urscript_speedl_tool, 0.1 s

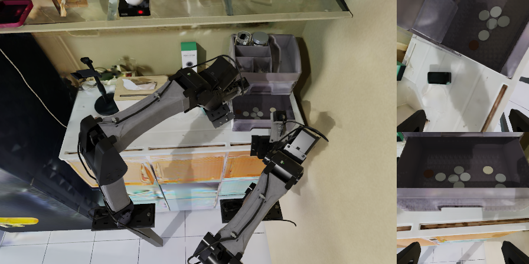R 231 651 375, 1 63 78, 100 0 -1, 91. L 69 596 463, 31 84 44, 46 27 -84, 92. Camera 779, 0 85 52, 100 0 0

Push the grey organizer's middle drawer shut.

speedl(in_tool([0.000, 0.000, 0.000, 0.00, 0.00, 0.00]), a=5) # right
rq_move(1) # right
speedl(in_tool([-0.056, -0.034, -0.041, 0.07, -0.02, -0.22]), a=5) # left
rq_move(0) # left
